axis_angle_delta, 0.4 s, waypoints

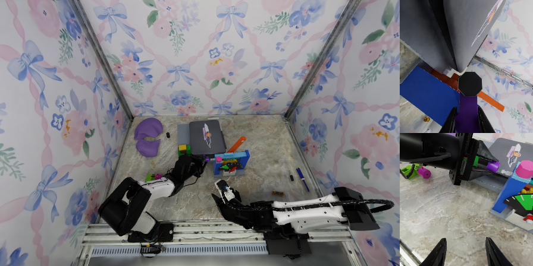R 133 0 155, 71 48 -52, 57 -82 2, 48. L 312 53 134, 67 -65 -36, 51 4 86, 23. Camera -116 85 900, 62 -1 -78, -1 -100 0

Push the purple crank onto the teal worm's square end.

right rotation: 0.53 -0.56 0.63 0.1; gripper: 4.9
left position: -0.1 -0.7 -0.4; rotation: -0.08 0.95 -0.31 1.3; gripper: 1.1
